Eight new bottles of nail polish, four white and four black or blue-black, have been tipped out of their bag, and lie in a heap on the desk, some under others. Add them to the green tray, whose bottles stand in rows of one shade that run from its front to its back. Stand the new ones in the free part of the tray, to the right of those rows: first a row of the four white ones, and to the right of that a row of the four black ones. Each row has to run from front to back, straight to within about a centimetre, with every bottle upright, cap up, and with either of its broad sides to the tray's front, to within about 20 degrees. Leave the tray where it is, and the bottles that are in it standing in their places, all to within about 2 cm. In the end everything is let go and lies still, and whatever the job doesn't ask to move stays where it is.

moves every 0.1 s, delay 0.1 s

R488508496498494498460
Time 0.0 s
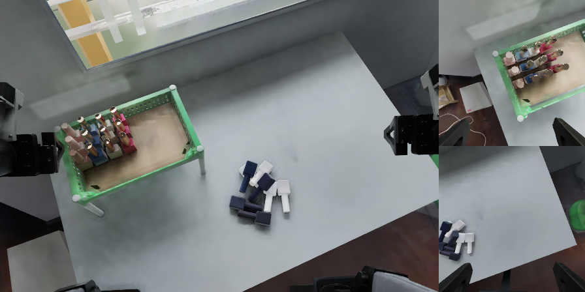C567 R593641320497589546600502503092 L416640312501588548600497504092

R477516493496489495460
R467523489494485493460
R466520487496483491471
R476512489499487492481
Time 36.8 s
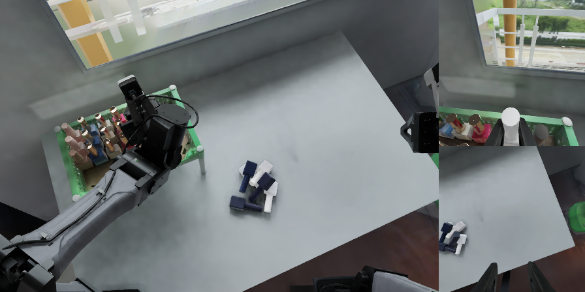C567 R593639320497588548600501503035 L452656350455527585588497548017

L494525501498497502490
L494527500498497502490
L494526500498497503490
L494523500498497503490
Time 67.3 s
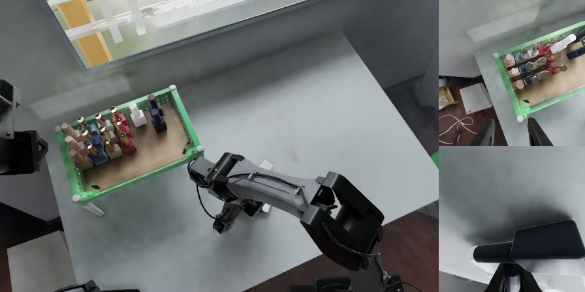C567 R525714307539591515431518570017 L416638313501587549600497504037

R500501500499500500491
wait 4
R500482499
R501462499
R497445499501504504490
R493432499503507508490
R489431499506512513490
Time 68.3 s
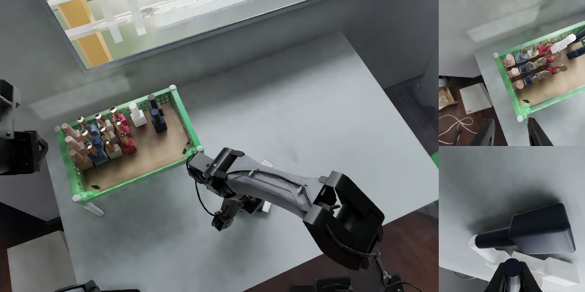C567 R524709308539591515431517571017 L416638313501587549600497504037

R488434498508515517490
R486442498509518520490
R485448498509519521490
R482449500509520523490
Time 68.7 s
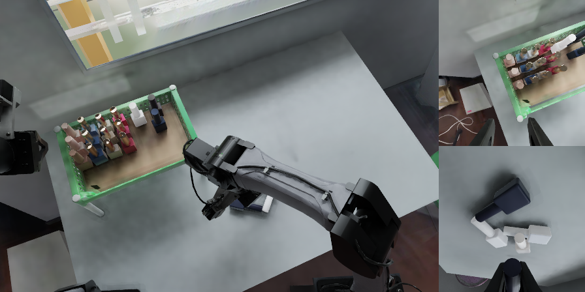C567 R519696310528594519439502579017 L416638313501587549600497504037

R479448502510520524490
R476447502511520526490
R474447503512520527490
R471447504513520528490
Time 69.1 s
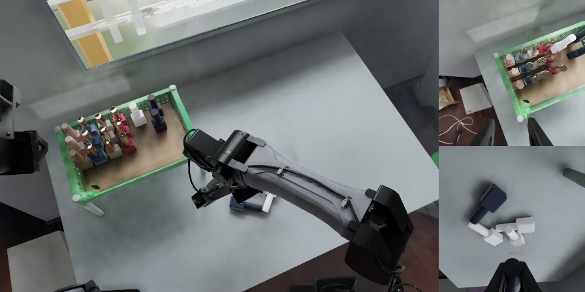C567 R515688311517596522454488588017 L416638313501587549600497504037

R468446506514520530490
R466444508514520531490
R464443507515519532490
R463441507515518532490
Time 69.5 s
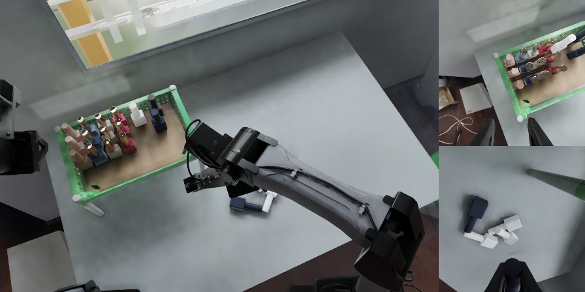C567 R511681314507595529474473593017 L416638313501587549600497504037

R462440506516518533490
R463438508516519533490
R464436510517520534490
R465434511517520534490
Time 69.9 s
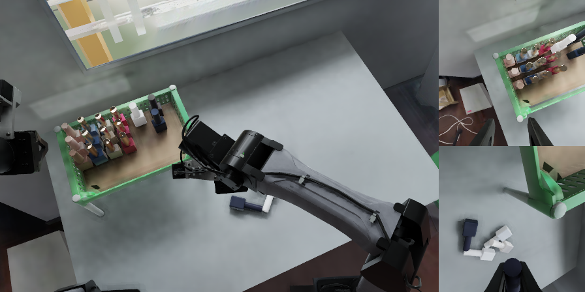C567 R504674316495592538496462592017 L416638313501587549600497504037

R465433512518520534490
R466431512518520535490
R466430512519520536490
R467429512519520536490
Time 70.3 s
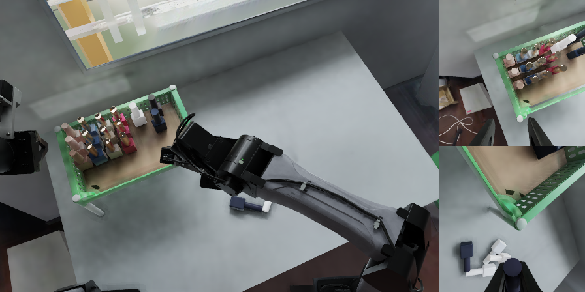C567 R497668319487586549519454587017 L416638313501587549600497504037

R468428512519520537490
R468428512519520537490
R469428512519520538490
R469430513519521538490
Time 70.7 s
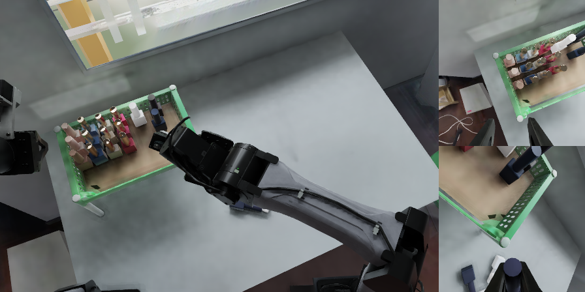C567 R490662322481575563544449574017 L416638313501587548600497504037

R469432513519521538490
R469437514518521538490
R469444515518520537490
R470454516517520536490
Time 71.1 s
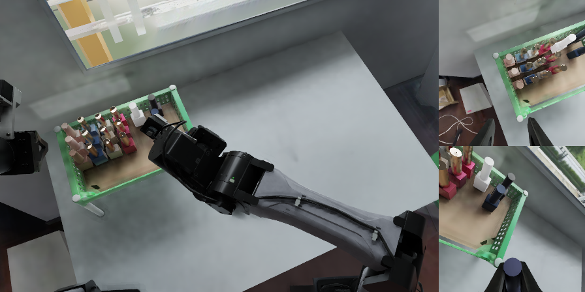C567 R485654326478563575564451560017 L416638313501587548600497504037

R470459515516520536490
R472462514516520536490
R473464513516520537490
R475467512517520537490
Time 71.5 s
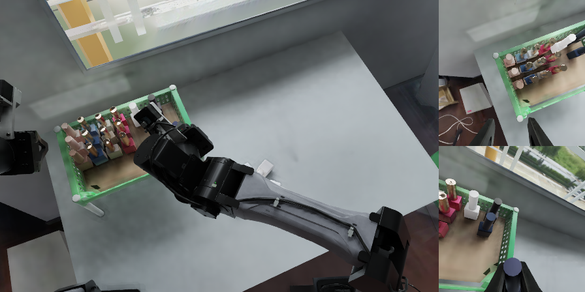C567 R479653331481550585581460542017 L416638313501587548600497504037

R477469512517520537490
R480475510516519536490
R482481509516519536490
R485488507515517534490
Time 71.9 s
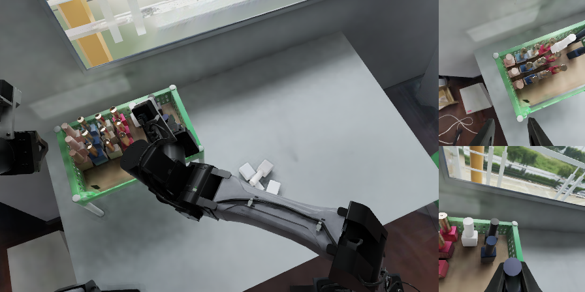C567 R474655336487536593594474523017 L416638313501587548600497504037

R488494504514516531490
R491490500511511526490
R493488497509508522490
R494486495508505519490
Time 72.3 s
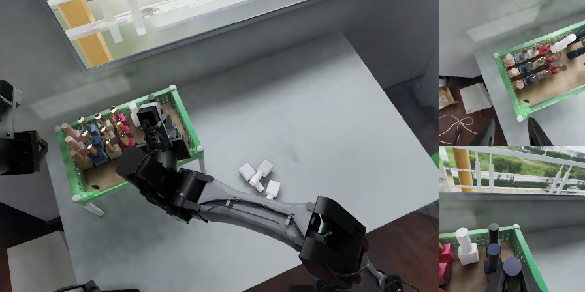C567 R472661339495526596599486509017 L416638313501587548600497504037

R494487494507504517490
R493492493506503515490
R493491493505502513490
R493489493505502513490
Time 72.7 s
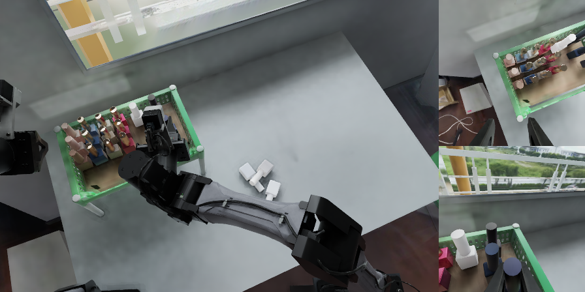C567 R472664340496523597599491506017 L416638313501587548600497504037

R493487492505501512490
R493488492505501512490
R493491492505501511490
R493490492505501511490
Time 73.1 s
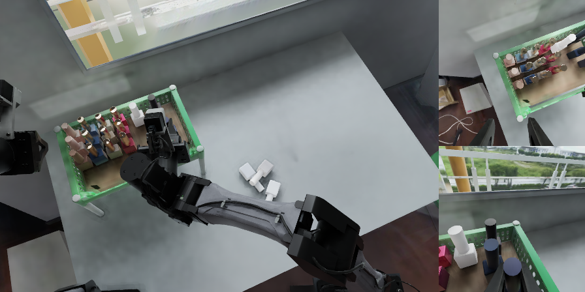C567 R472666340497522597600493505017 L416638313501587548600497504037

R493488492504501511490
R493488492504500509490
R493488492503500509490
R493488492503500509490
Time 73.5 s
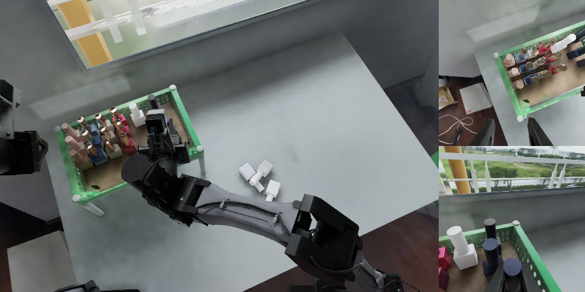C567 R472666340497521598600495504017 L416638313501587548600497504037

R493488492503500508490
R493488492503500508490
R493488492503500508490
R496489495502500507490
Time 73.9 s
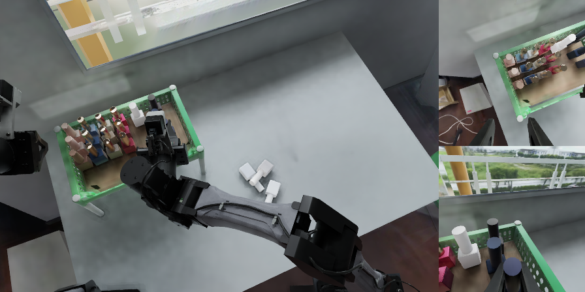C567 R471666339496520598600497505017 L416638313501587549600497504037

R499491499502501505490
R501494501
R502495502
R501497501
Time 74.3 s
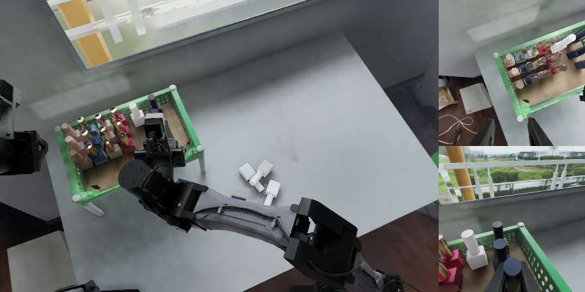C567 R470664338495518598600502504017 L416638313501587549600497504037

R501498501
R501498501
R501498501
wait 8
R501501500
R502504500
R502505500
R502506499
R501505499
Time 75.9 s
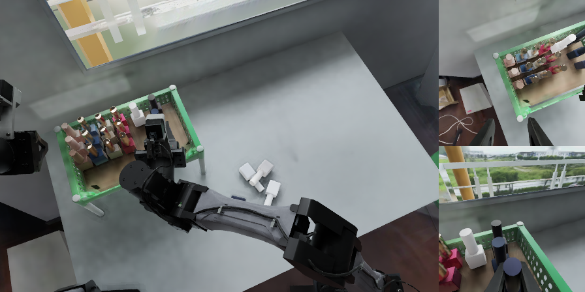C567 R470665338496518598600502504017 L416638313501587549600497504037

R500504500
R500504500
R499502500
R499503500
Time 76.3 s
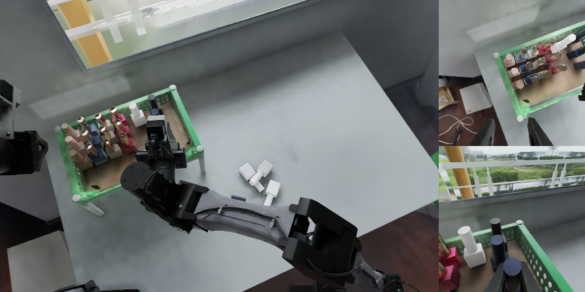C567 R470666338496518598600502504017 L416638313501587549600497504037

R499503500
R499503500
R500503500
R500504500
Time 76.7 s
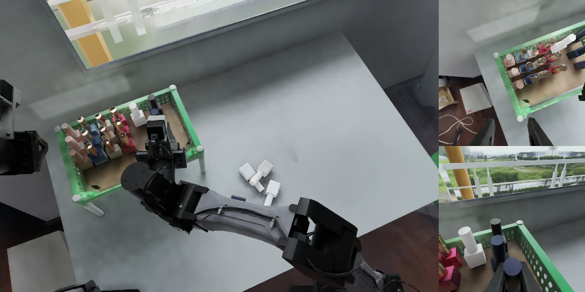C567 R470666338496518598600503504017 L416638313501587549600497504037

R499503500500500500523
R499501500500500500523
R499501500500500500517
hold
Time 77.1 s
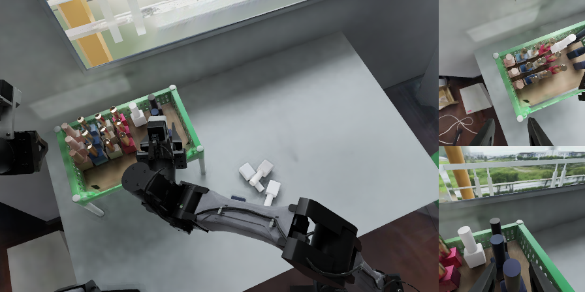C567 R470666338495517598600503504038 L416638313501587549600497504037

hold
R499502500
hold
hold
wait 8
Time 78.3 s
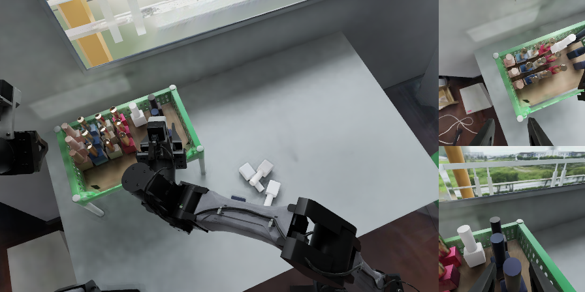C567 R470667338496517598600503504038 L416638313501587549600497504037

hold
R501483489
R503468478
R508457469498496496500
R513447462498492494500
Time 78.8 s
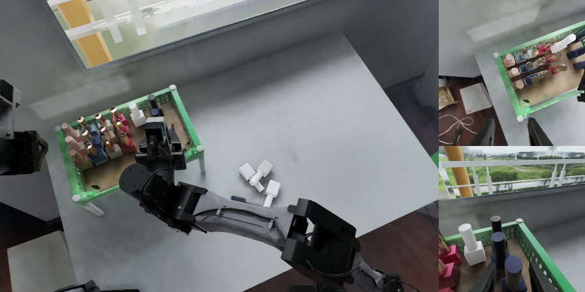C567 R470666336496519598600500504038 L416638313501587549600497504037

R521448466497488491500
R526461473496485487500
R527487480494482481500
R524505483493479476500
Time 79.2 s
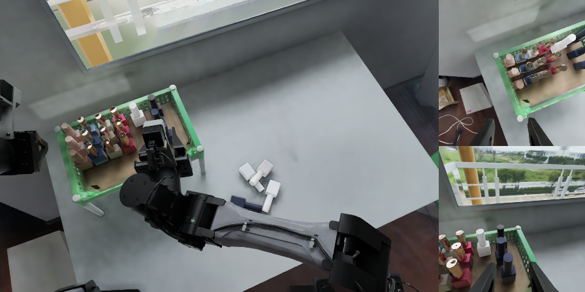C567 R474651326487521597599494514038 L416638313501587549600497504037

R522511485492478475500
R523508487493477477500
R525504490493477479500
R526505490494477479500
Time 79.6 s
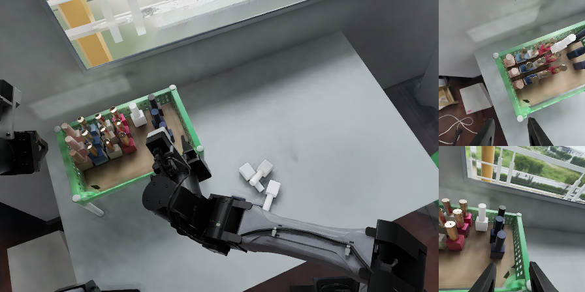C567 R480655322474534590589472536038 L416638313501587549600497504037

R525506489494477479500
R525510487494477479500
R526512487494476479500
R527513487494476479500
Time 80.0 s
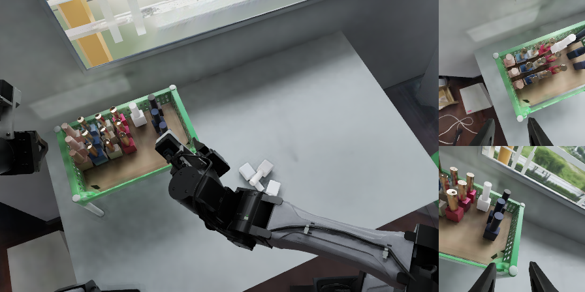C567 R485657320466544583575460552038 L416638313501587549600497504037

R527514487494476479500
R526514487494475479500
R526516486494475479500
R527517486493475480500
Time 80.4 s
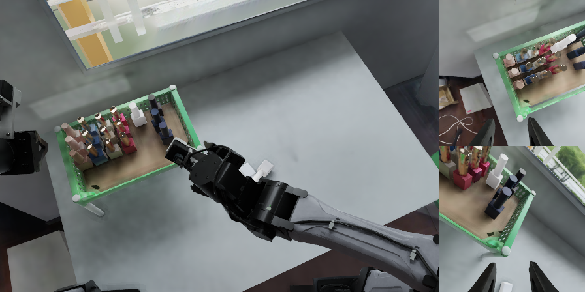C567 R492661319461557572554451568038 L416638313501587549600497504037

R528519485493475480500
R528519485493475480500
R527520485493474480500
R526520485493474480500
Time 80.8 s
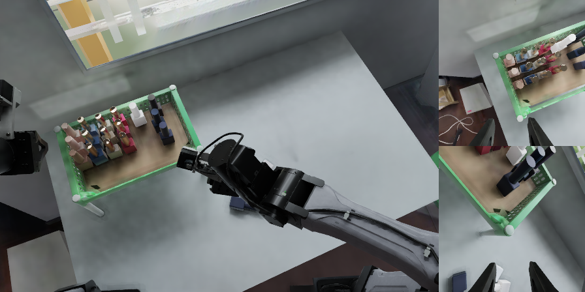C567 R499667319461570560529447580038 L416638313501587549600497504037

R526519486493474481500
R524518487493474482500
R522518488493474483500
R520518490493474483500
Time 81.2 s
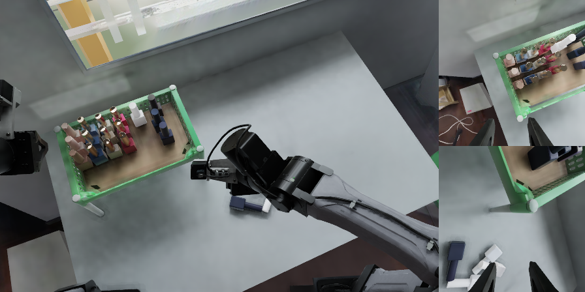C567 R507674317465581547500450586038 L416638313501587549600497504037

R519521491492474482500
R519523491492474482500
R520523491491475481500
R521523490491475482500
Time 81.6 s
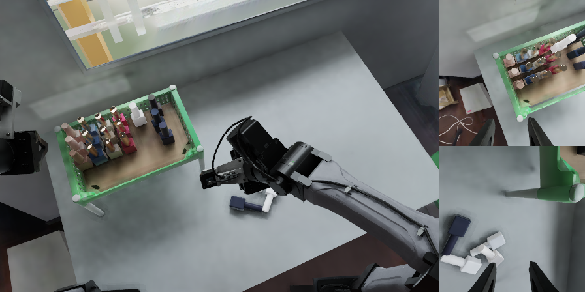C567 R513682317474590534469459586038 L416638313501587549600497504037

R522522491491475482500
R523522491491476482500
R518515491492481487500
R516513491492483489500
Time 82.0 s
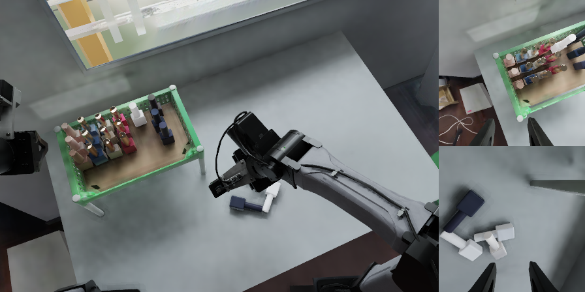C567 R517688318483595525448469580038 L416638313501587549600497504037

R516511491492485490500
R515511492492487490500
R515510492493489491500
R513507491494492493500
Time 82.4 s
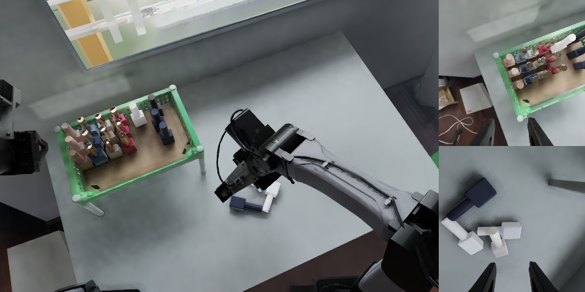C567 R519692318489597520436478573038 L416638313501587549600497504037

R514505491494493494500
R514506493494493493500
R515507493494493492500
R515508493494493492500
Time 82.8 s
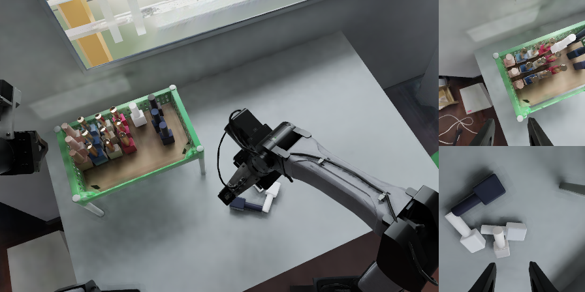C567 R520693318492598517430482569038 L416638313501587549600497504037

R515506492494495493500
R513503493495497495500
R512501493495498496500
R511500492495499497500
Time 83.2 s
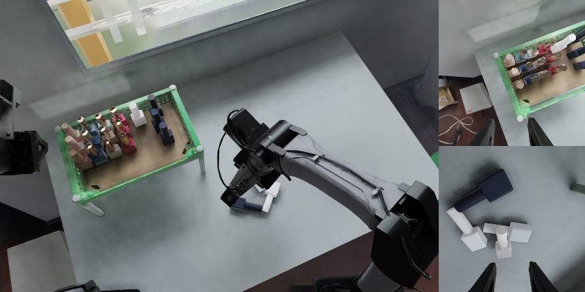C567 R521695318495599515426486566038 L416638313501587549600497504037

R511501492495499497500
R511501492495500497500
R509501492496500498500
R506500494497500499500
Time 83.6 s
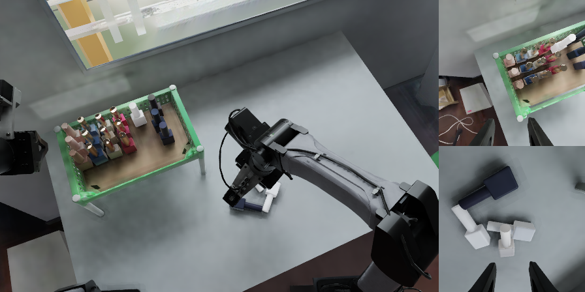C567 R523695317497599513425489566038 L416638313501587549600497504037

R503500495
R501500497
R500499497
R499499498
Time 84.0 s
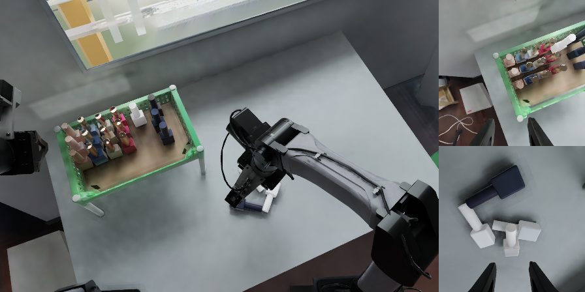C567 R524695316498599512425491566038 L416638313501587549600497504037

R499500498
R499500498
hold
hold
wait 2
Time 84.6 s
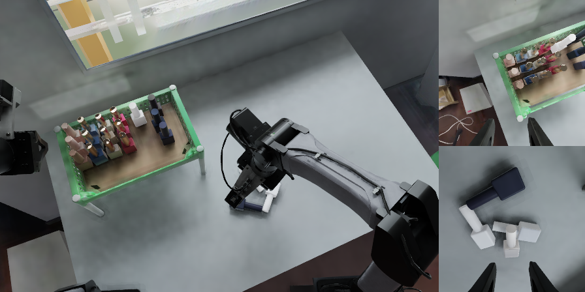C567 R524696316498599511425491566038 L416638313501587549600497504037

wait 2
R499498501
R499498501
R497510501502501500500
R496520500
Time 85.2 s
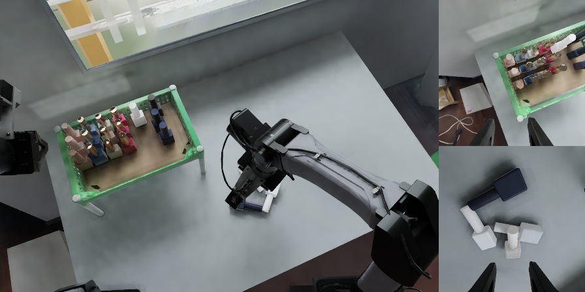C567 R525696315498599510425492566038 L416638313501587549600497504037

R494525501503502500500
R492524505504502500500
R490521508505502501500
R491521508504501500500
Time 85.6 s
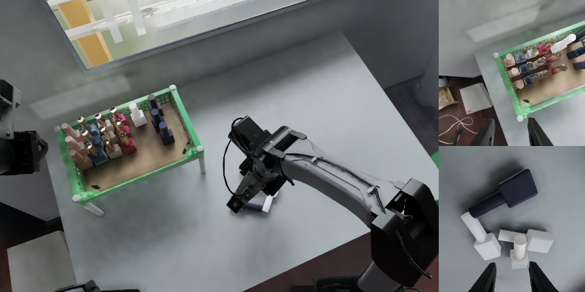C567 R526702314499599510426492567038 L416638313501587549600497504037

R492521507503500499500
R493521507
R495519505
R496520504
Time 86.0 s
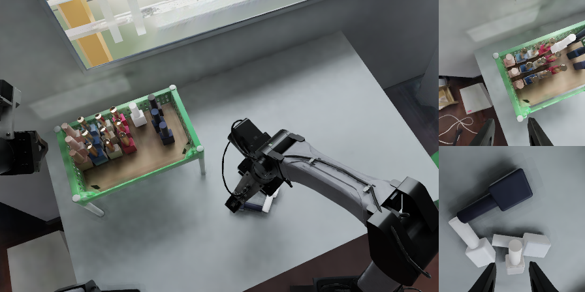C567 R524704315497599512427489567038 L416638313501587549600497504037

R497520504
R496522504
R497521504
R497518504
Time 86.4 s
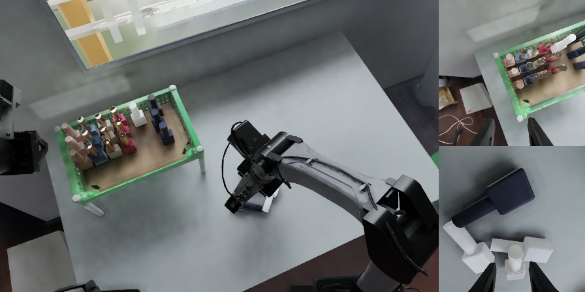C567 R524707315497599512427489567038 L416638313501587549600497504037

R497515504
R497514504
R498513503501500497500
R498511502
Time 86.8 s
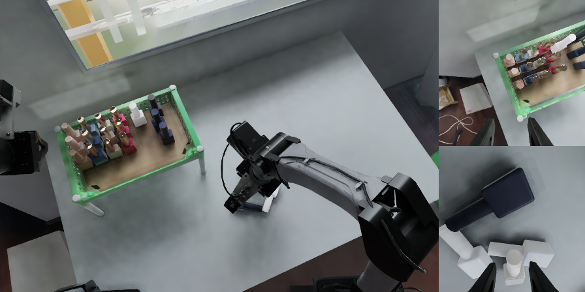C567 R524709316497599512427490567038 L416638313501587549600497504037

R498506501
R499502501501501500468
R500501501501501500468
R501500500500501500485
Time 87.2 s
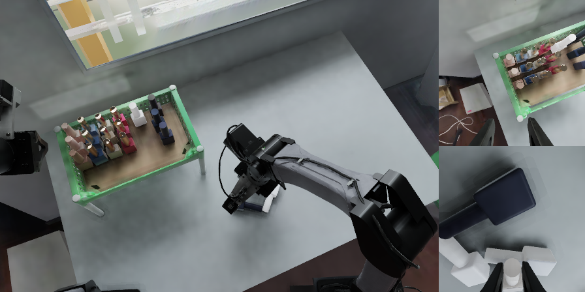C567 R523711316498599513426490567019 L416638313501587549600497504037

R501500499500500500491
R501500499499500500491
R501500499499500500491
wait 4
R501481499
R502463499
R495443498500505503490
R486427500502510509490
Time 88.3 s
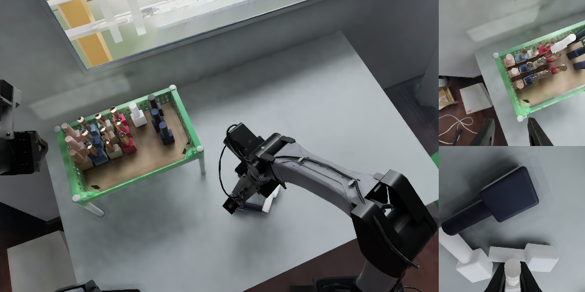C567 R524708316500599512427492567017 L416638313501587549600497504037

R479424499503515514490
R476427495502518517490
R474435492500519519490
R473440492500521520490
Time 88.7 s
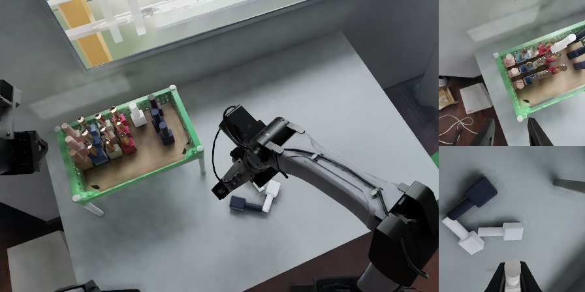C567 R518691319492598517438482576017 L416638313501587549600497504037

R472440493500521521490
R469438495501522522490
R468436497502522523490
R467436498503522524490
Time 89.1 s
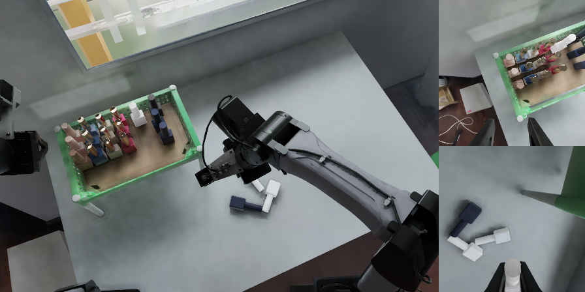C567 R508678319480596521461473588017 L416638313501587549600497504037

R467436498503522524490
R467436499504522525490
R466435501504522525490
R466436502504522526490
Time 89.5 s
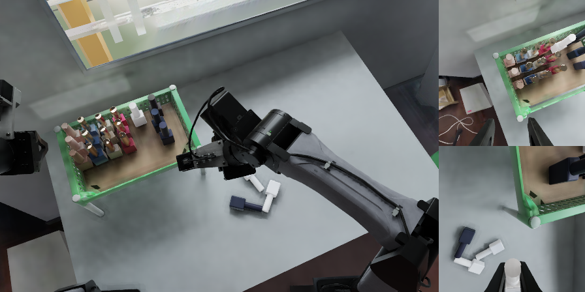C567 R500668318471592526482468593017 L416638313501587549600497504037

R465436506505523526490
R465440508506523526490
R463443511506524526490
R461447514506524526490
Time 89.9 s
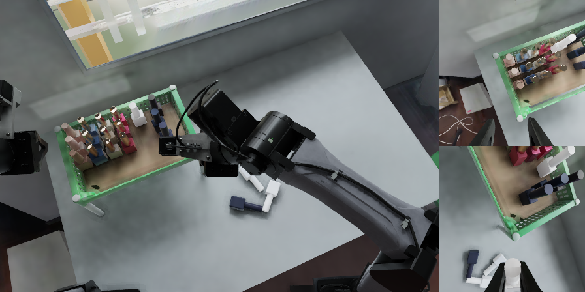C567 R491654317460584536510465593017 L416638313501587549600497504037

R459450516507524527490
R459452517507524527490
R460452517507524528490
R460449519508524529490
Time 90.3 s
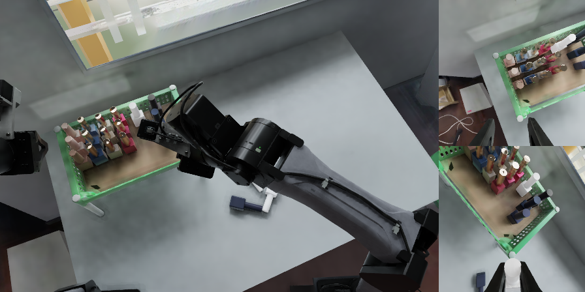C567 R482648319456578545531466589017 L416638313501587549600497504037

R462450520508524530490
R463451520509524530490
R464455521509524530490
R465457521509524531490
